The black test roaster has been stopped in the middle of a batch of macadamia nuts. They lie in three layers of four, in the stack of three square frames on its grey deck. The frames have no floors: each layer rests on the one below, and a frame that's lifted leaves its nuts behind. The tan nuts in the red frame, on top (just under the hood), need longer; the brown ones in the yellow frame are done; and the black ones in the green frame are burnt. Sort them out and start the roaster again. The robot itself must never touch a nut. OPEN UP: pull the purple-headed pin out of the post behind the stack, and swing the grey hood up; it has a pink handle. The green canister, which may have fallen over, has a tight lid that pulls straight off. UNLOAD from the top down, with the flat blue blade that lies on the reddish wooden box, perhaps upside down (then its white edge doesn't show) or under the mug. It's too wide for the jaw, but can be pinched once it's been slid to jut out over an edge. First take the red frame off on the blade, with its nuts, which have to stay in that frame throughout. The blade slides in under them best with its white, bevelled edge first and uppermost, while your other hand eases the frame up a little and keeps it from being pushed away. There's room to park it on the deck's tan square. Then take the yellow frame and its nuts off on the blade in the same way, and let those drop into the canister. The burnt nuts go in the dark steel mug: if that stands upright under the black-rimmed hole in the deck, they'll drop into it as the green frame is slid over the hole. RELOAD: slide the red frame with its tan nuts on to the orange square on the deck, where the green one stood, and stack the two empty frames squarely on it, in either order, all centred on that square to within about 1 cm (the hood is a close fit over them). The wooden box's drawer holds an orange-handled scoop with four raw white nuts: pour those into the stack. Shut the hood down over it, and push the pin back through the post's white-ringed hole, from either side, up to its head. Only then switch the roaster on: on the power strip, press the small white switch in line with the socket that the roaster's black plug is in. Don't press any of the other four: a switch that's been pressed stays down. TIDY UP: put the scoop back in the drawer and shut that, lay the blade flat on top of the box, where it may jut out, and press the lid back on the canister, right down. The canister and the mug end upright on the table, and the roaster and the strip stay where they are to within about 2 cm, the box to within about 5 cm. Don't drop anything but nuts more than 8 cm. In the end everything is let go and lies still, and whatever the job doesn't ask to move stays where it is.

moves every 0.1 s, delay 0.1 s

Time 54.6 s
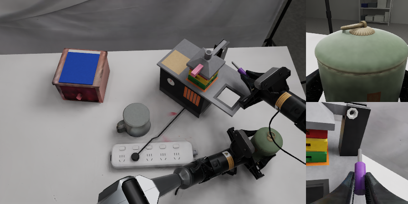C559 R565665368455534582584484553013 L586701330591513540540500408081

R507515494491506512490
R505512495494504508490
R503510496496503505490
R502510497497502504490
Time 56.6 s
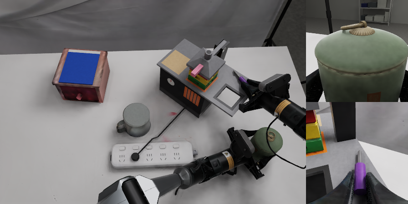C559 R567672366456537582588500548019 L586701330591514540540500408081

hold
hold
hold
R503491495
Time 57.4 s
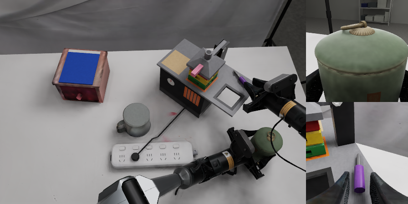C559 R569665362459534585590499544025 L586701330591514540540500408081

R509484482508518492500
R515492481505519489540
R519497479501519488540
R520501478496518486540
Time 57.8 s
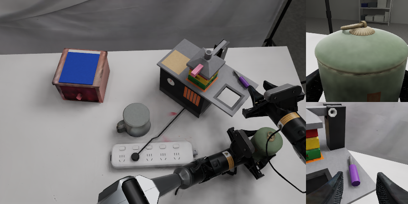C559 R572662356478530593596489527049 L586701330591514540540500408081

R520504477492516486540
R518506478488512486528
R514508479484509487511
R510507482481504489500
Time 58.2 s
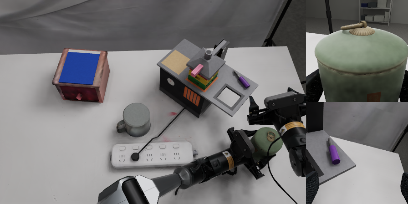C559 R579663349500539592596474511098 L586701330591514540540500408081

R506504485480500490500
R505500488480496492500
R505498489480494492500
R506500488480491493500
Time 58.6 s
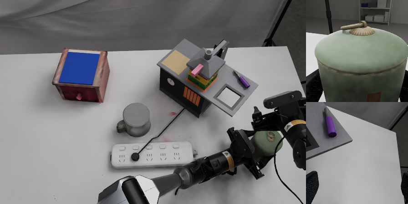C559 R582665344506561579592465519098 L586701330591514540540500408081

R508502487480490495500
R508505484480489497500
R508508483480488499500
R508513479480487501500
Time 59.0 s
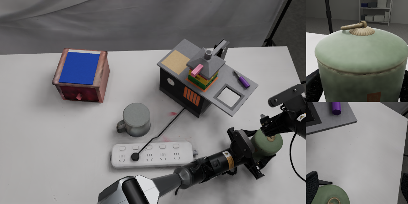C559 R586666340502576565587466536098 L586701330591514540540500408081

R507516478481486504500
R504518476484484507500
R502517476486484509500
R499512483491488508500
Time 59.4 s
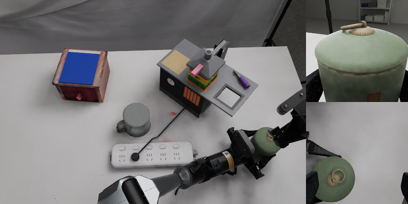C559 R590671333492586550582478552098 L586701330591514540540500408081

R496509486495490509500
R496507488497491509500
R495508488497491509500
R494508488497491509500
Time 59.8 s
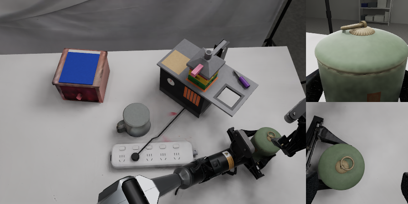C559 R591675329479587544578488562098 L586701330591514540540500408081

R493506490497494507500
R493505491499495507500
R493505491500495508500
R493506490501494509500
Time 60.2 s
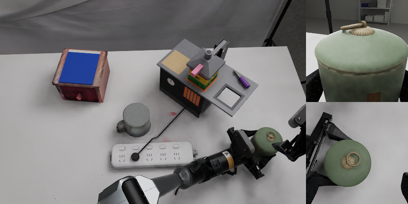C559 R591677327471586543575493565098 L586701330591514540540500408081

R492506490501494510500
R492505491501494510500
R492503493501495507500
R493501495500497505500
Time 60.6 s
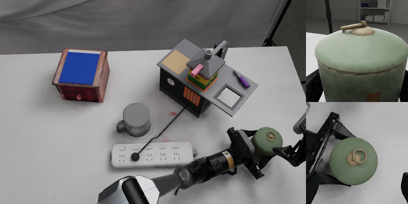C559 R591679325463582543573497568098 L586701330591514540540500408081

R493500496499498503500
R493499497499498503500
R493500497498498503500
R493500497498498503500
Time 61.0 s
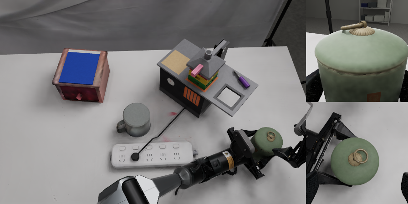C559 R591679325462582543572497569098 L586701330591514540540500408081

R495500497499498503500
R497500498
hold
hold
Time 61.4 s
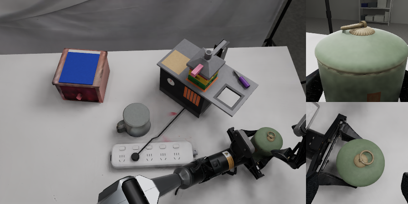C559 R589679324460581542571500570098 L586701330591514540540500408081

hold
hold
R497507505
R493514509
R491520512
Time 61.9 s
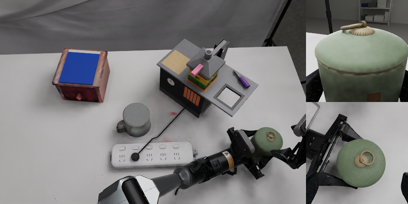C559 R589680325458581541571501570098 L586701330591514540540500408081

R490523514
R490523514
R491523514
R494515510
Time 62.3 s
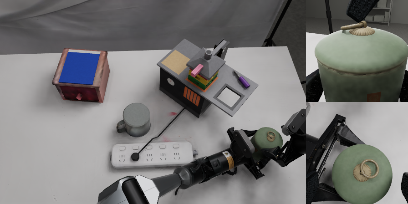C559 R585687328458581541571501570098 L586701330591514540540500408081

R498508506
R500502503
R500501502
hold
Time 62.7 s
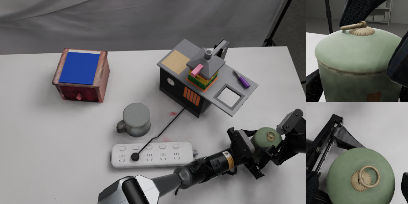C559 R584689330458581542572501570098 L586701330591514540540500408081

hold
R500501501500500498460
R500501500500500498460
R500501500500500499460
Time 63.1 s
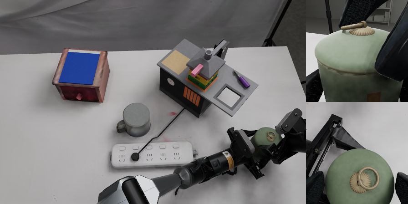C559 R584690330459581542571500570079 L586701330591514540540500408081

R501500500500501499460
R501500500500501499460
R501500500500500499460
R500495500
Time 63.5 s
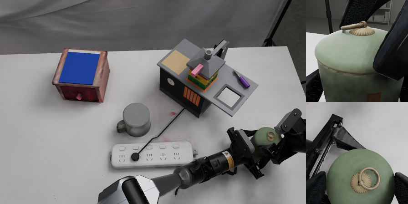C559 R584690330459581542571500570079 L586701330591514540540500408081

R500490500
R500486500
R500482500
R500474502
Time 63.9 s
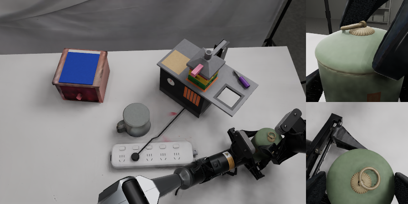C559 R584689329461583541572500569079 L586701329591513539540500408081

R499466503 L499502502
R498471503503498501490 L499505502
R498478503503499502490 L498509501
R498483503503499502490 L498514501
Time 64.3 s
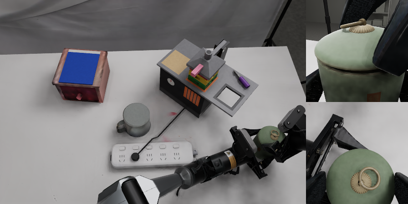C559 R584684329462583541572500569079 L587698329591511539539500408081

R498486503502499502490 L498511501
R499489503
R500490503
R500493502 L500498501
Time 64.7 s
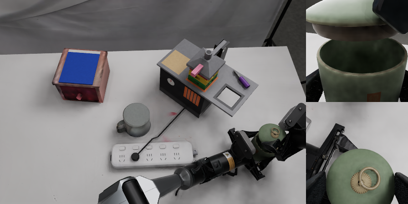C559 R584682330460582541571500570079 L586701329591514539540500408081

R500496501
hold
hold
hold
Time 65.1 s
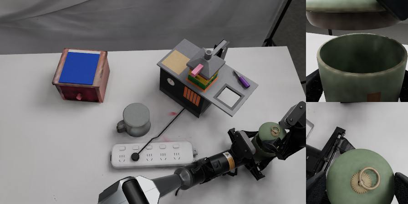C559 R584681330460582541571500570079 L586701329591514539540500408081

hold
hold
L500499501500500499520
L500499500501500499520
L500499500501500499516
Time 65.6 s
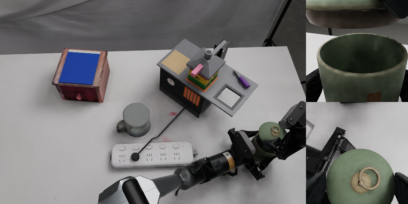C559 R584681330460582541571500570079 L586701329591514539540500408090

L501497500
L501496500
L501497500
L500498500
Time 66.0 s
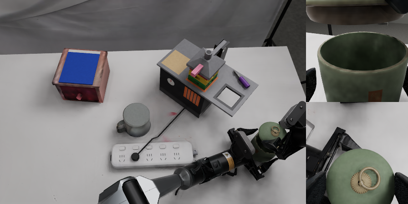C559 R584681330460582541571500570079 L586701329591513539540501408099

R510500510501504500490 L488493496
R520500519501507500490 L476488492
R529502528501510500490 L468485490
R533505531501512501490 L467481491499498499500
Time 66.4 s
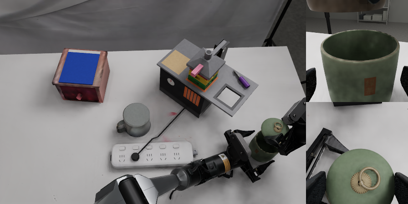C559 R588679335461581545574499567079 L580700326591514538539501408099

R533506532501513501490 L468481491
R531511529500512500490 L464485494499493504500
R529517527500511500490 L459489496498488509500
R521515518500508500490 L470493499499490508500
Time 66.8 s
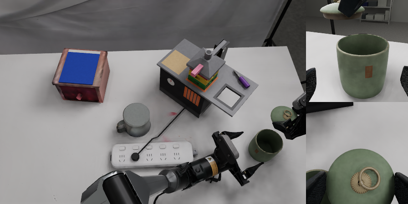C559 R597682345466580550582499557079 L568694324588517544545502410099

R515516513500506500490 L470494503498490511500
R512516510500505500490 L466497504496489514500
R510515508500503499490 L470499503496491513500
R510516506 L468497505495492513500
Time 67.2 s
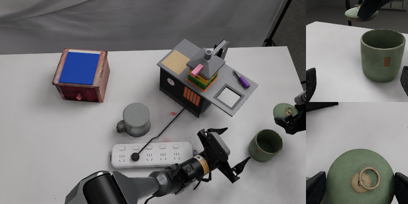C559 R599686348468579551585501552079 L558691326580527554554507416099

R509517506500502498490 L464496507494493514500
R508517505 L462496508494493515500
R508517505500502499490 L459494511493494515500
R507518504 L457493511492496515500
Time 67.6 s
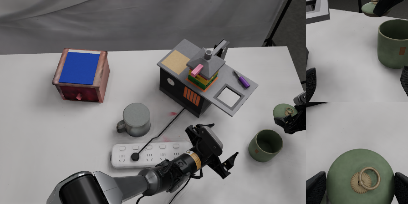C559 R601689350469579552586501551079 L549688328572539557558510419099

R507519504500502499490 L456492510491497515500
R506514502 L469496506493498511500
R506514502 L469497505494499510500
R506516501 L465496505493500511500
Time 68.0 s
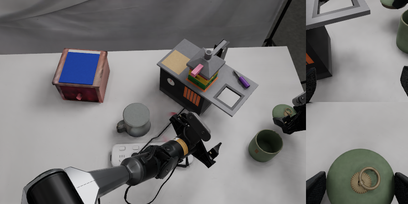C559 R602693351469579553587500550079 L536684333564552557560513421099

R506520501499501498490 L460494506492500512500
R505516501 L469496505494501510500
R505515501 L469497504494502510500
R504516500499501499490 L465497505494503510500
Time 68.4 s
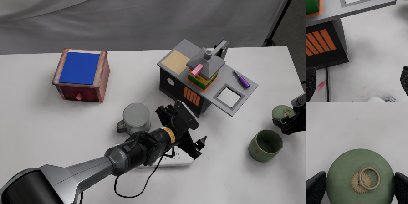C559 R603696352470579554587500549079 L525681336558561554559514421099

R504517501 L461493506493504510500
R504514500 L471494505494502506500
R504513500 L471496504493502506500
R505514500499501499490 L468497504493503507500
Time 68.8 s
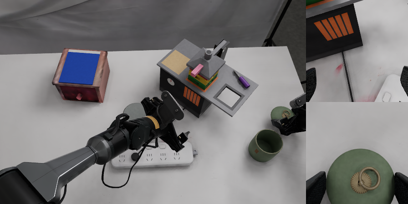C559 R603699353470579554588501548079 L514679339553568550557515419099

R505515500 L462496505492504508500
R505512500 L472496503494503505500
R504511500 L472499502494503504500
R504511500 L468502503493504504500
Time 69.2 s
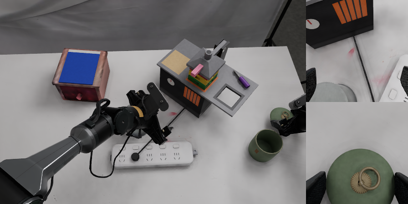C559 R604701353470579554588501548079 L502678342549575544554514417099

R504512500 L462504503491505505500
R504510499 L472502502493503504500
R504510499 L475506501493504502500
R504510499 L476510500493504501500
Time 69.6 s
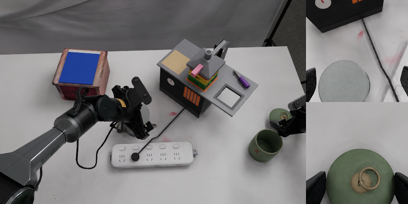C559 R604703353470579554588501548079 L491680345546580538551511415099

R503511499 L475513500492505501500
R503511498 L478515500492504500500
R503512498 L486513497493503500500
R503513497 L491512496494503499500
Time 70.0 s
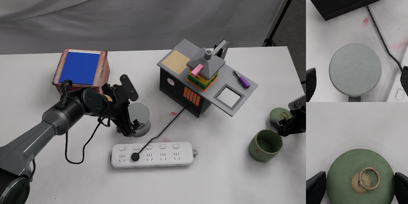C559 R604703354470578555588501547079 L483682346547582533548507413099

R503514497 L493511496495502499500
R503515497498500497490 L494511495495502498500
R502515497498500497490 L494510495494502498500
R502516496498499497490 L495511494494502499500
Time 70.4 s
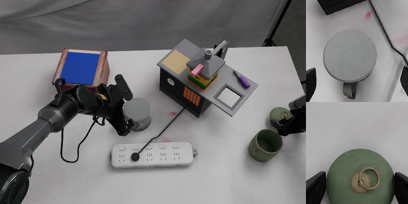C559 R604703354470577556589501546079 L479684348548582531547506412099

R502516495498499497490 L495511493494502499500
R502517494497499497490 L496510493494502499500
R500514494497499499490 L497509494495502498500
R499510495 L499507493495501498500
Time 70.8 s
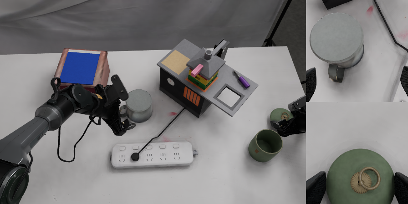C559 R605705354472578555589499546079 L477687348548583529547504412099

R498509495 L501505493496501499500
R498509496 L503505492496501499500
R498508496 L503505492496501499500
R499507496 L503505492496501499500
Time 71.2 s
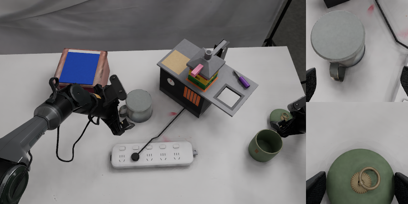C559 R605706354472579555589500546079 L477687348548583529547504412099

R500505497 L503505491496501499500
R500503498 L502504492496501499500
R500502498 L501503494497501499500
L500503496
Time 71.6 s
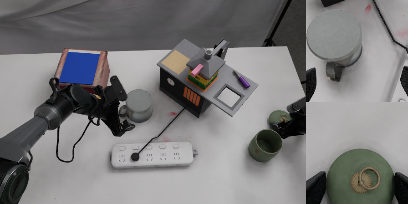C559 R605707354472579554589500546079 L477687347549583527546501411099

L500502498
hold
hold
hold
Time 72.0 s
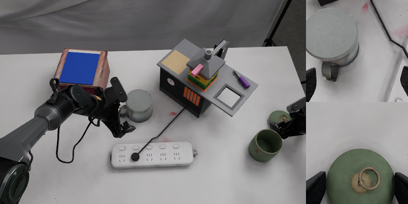C559 R605707354472579554589500546079 L477688346550583525546500411099

L501499509500502500500
L502499517500503500500
L503497527501505500500
L502495533502506501500
L503498532502506501500
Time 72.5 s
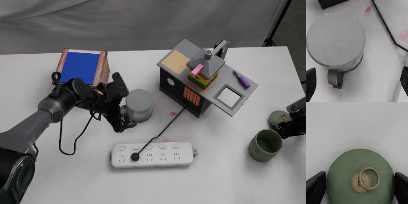C559 R605707353472579554589500546079 L479688353552582522542498409099

L504501529502506502500
L508507521502504502500
L511511514502503501500
L512514510
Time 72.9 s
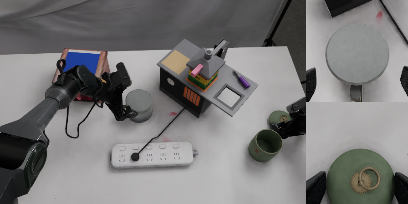C559 R605707353472579554589500546079 L480692360552583520538499407099

L514514508
L512507506
L511505508503500500500
L511503510504500500500
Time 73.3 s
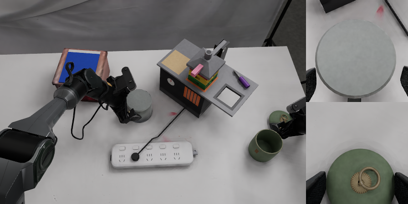C559 R605707353472579554589500546079 L482697360552584517536497407099

L511504510504499500500
L509502508503499499500
L509501508503499499500
L508500508503500499500
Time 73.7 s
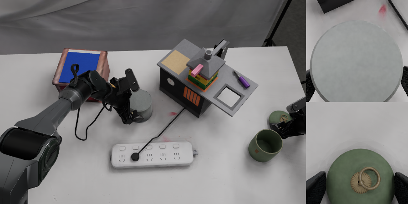C559 R605707353472579554589500546079 L484700361552584517537497407099

L509500508504500500500
L509500508504500500500
L509500508504500499500
L507498507503499499500
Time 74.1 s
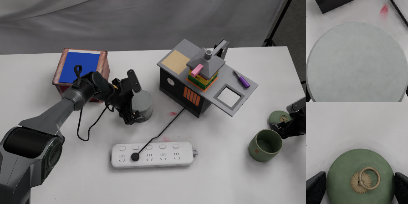C559 R605707353472579554589500546079 L486702362552584518536497407099

L506496507503499499500
L505494507503500500500
L505494507504500500500
L505494506503500500500
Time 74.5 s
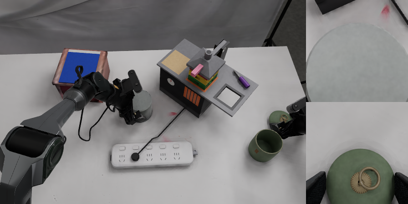C559 R605707353472579554589500546079 L486703362552584518536498407099

L504495505
L503496504503500500460
L501498503502499500460
L500499501501500500460
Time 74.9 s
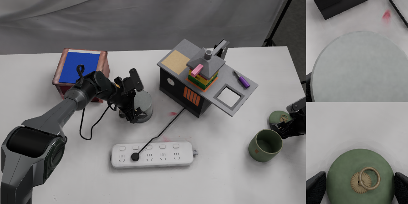C559 R605707353472579554589500546079 L487702363552583520536499407084

L499499500500500500460
L499499500500500500460
hold
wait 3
R500500500500500500517
